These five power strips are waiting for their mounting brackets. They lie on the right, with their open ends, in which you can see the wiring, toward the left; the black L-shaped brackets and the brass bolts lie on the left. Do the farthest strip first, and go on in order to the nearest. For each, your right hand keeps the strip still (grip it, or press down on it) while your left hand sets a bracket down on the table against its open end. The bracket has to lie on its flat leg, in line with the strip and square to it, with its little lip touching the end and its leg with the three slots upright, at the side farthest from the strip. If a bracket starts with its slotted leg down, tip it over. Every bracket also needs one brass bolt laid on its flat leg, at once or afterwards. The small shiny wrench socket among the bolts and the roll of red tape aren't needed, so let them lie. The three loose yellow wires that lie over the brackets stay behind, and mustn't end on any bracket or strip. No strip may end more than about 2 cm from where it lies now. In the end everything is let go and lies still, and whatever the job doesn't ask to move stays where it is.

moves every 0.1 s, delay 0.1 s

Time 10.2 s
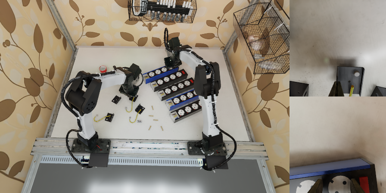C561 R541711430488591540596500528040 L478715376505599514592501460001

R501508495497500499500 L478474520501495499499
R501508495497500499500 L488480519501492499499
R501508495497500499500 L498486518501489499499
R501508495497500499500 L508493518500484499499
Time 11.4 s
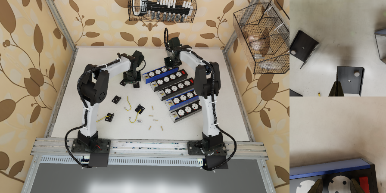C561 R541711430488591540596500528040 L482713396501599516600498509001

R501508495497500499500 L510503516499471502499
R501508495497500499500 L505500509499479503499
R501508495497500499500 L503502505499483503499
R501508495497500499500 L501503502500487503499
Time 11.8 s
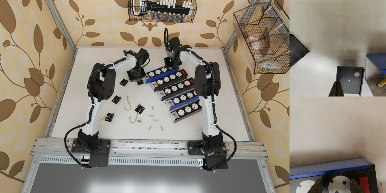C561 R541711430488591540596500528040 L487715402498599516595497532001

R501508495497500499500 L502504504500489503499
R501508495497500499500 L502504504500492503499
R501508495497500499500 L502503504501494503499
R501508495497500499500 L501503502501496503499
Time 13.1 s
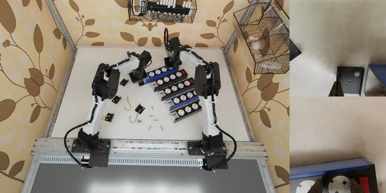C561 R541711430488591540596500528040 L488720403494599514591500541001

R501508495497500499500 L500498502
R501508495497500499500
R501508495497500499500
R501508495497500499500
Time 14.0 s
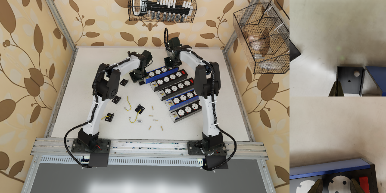C561 R541711430488591540596500528040 L489720404493598516591499542004

R501508495497500499500 L511500505501500494514
R501508495497500499500 L516500507502500491500
R501508495497500499500 L518500506501501489500
R501508495497500499500 L519500507502501489500
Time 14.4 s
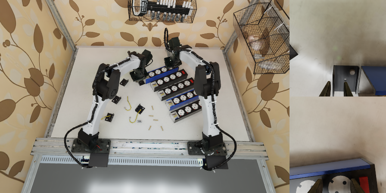C561 R541711430488591540596500528040 L490719405496598517590497543020

R501508495497500499500 L516500505501501491500
R501508495497500499500 L514500505501501492500
R501508495497500499500 L503500500500500498500
R501508495497500499500 L492500496498500504500
R501508495497500499500 L493491495498500503500
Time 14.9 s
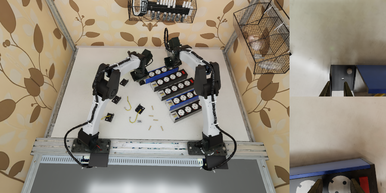C561 R541711430488591540596500528040 L491719405498598517590494542020

R501508495497500499500 L495482496498500503500
R501508495497500499500 L497471498
R501508495497500499500 L498464499
R501508495497500499500 L499475486499504501500
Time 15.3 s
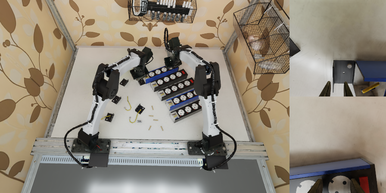C561 R541711430488591540596500528040 L491714405496598517590496543020

R501508495497500499500 L501488473498507501500
R501508495497500499500 L504496459497511501500
R501508495497500499500 L510490457500514499500
R501508495497500499500 L514483465503515496500
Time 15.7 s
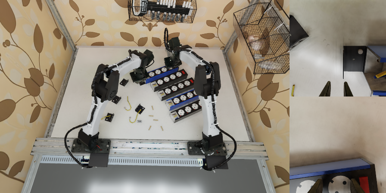C561 R541711430488591540596500528040 L490714396492599511593503537020

R501508495497500499500 L515482467504516494500
R501508495497500499500 L515486467503516494500
R501508495497500499500 L515490462502516495500
R501508495497500499500 L513491473502513495500
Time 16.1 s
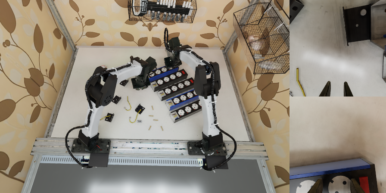C561 R541711430488591540596500528040 L493713383494599512597503523020

R501508495497500499500 L514491472502513494500
R501508495497500499500 L514491470501513494500
R501508495497500499500 L513492461500515495500
R501508495497500499500 L513490471500512495500
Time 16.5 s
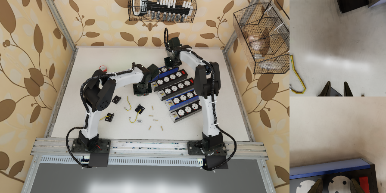C561 R541711430488591540596500528040 L495714372495599512599503511020

R501508495497500499500 L513491469500513494500
R501508495497500499500 L513493467500513494500
R501508495497500499500 L511495459499515495500
R501508495497500499500 L512493468499512495500
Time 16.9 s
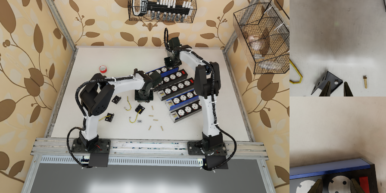C561 R541711430488591540596500528040 L498714361497599511600503499020

R501508495497500499500 L513493468499513495500
R501508495497500499500 L512494467499513495500
R501508495497500499500 L511496459499515496500
R501508495497500499500 L510494467499512496500
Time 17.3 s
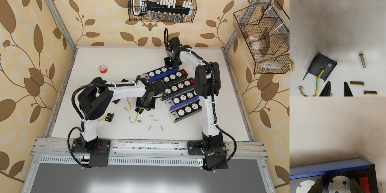C561 R541711430488591540596500528040 L501715350498599510599503486020

R501508495497500499500 L511494467499512496500
R501508495497500499500 L510495467498512496500
R501508495497500499500 L508496465498512496500
R501508495497500499500 L507495472498510496500
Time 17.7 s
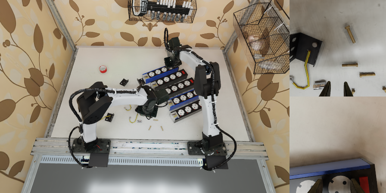C561 R541711430488591540596500528040 L503715340499600510596504473020

R501508495497500499500 L506495477498508496500
R501508495497500499500 L505495480498507496500
R501508495497500499500 L504496480498507496500
R501508495497500499500 L504496480498507496500
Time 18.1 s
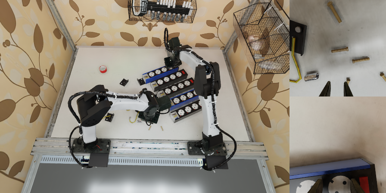C561 R541711430488591540596500528040 L505716333500600509594504466020

R501508495497500499500 L504495483498506496500
R501508495497500499500 L503494489498504496500
R501508495497500499500 L503495490498503496500
R501508495497500499500 L502496490498503496500
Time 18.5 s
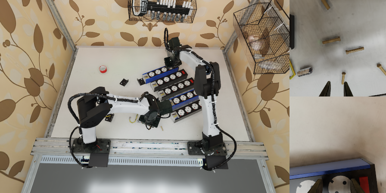C561 R541711430488591540596500528040 L506716329500600509592503461020

R501508495497500499500 L502497488498504497500
R501508495497500499500 L502498487498504497500
R501508495497500499500 L502497489498503497500
R501508495497500499500 L501497492498502497500
